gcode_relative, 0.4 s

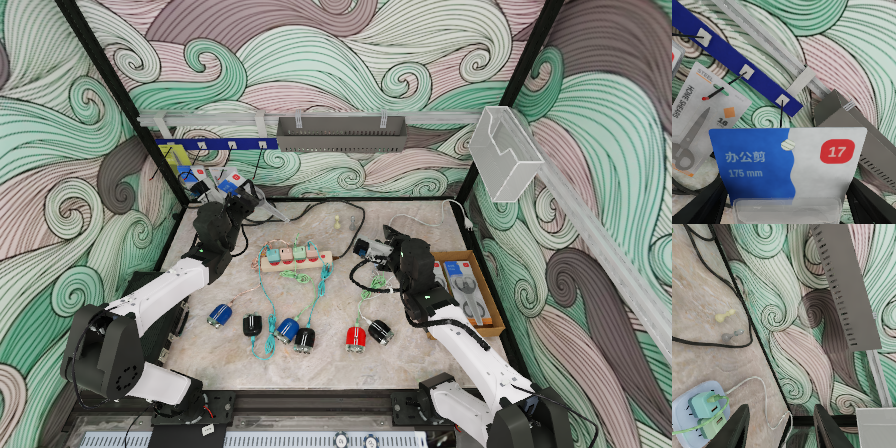R 363 -188 267, 93 27 -25, 33 -36 87, 46. L 478 209 325, 100 0 -2, 1 -76 65, 84. Camera -108 -69 883, 64 1 -77, 0 -100 -1

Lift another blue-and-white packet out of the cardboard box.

T1 G91 G1 X-8.9 Y-31.6 Z-4.4 A1.3 B9.0 C-5.9 S46.1
T2 G91 G1 X6.1 Y44.7 Z4.9 A10.9 B0.2 C-0.6 S78.6
